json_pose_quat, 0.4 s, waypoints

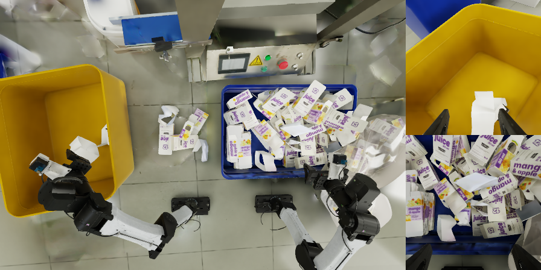R 271 -264 314, 45 1 -89, 1 -100 0, 95. L 325 635 367, 47 63 -61, 72 -68 -14, 59. Camera 476 221 1063, -11 -6 -99, 0 -100 6
{"right": {"position": [0.271, -0.264, 0.314], "rotation": [0.002, -0.973, -0.003, -0.230], "gripper": 0.095}, "left": {"position": [0.325, 0.635, 0.367], "rotation": [0.231, -0.835, -0.330, -0.374], "gripper": 0.059}}

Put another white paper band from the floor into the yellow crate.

{"right": {"position": [0.271, -0.263, 0.314]}, "left": {"position": [0.327, 0.639, 0.376], "rotation": [0.230, -0.828, -0.327, -0.394], "gripper": 0.060}}
